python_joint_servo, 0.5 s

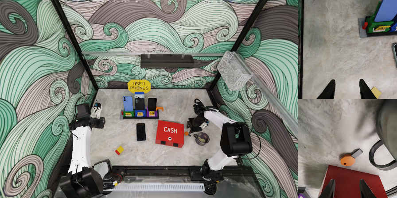R joints 4 97 62 -58 -14 81, 272 -243 61, -5 24 -97, -98 -22 0, 38. L joints 20 63 58 -55 12 20, 264 364 193, 53 -3 -85, -5 -100 0, 40. Camera -120 60 894, 64 0 -77, 0 -100 1
right.servo_j([0.076, 1.694, 1.078, -1.005, -0.250, 1.420])
right.gripper.move(0.038)
left.servo_j([0.355, 1.103, 1.013, -0.963, 0.213, 0.347])
left.gripper.move(0.040)

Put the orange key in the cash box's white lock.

right.servo_j([0.076, 1.694, 1.078, -1.018, -0.262, 1.416])
right.gripper.move(0.039)
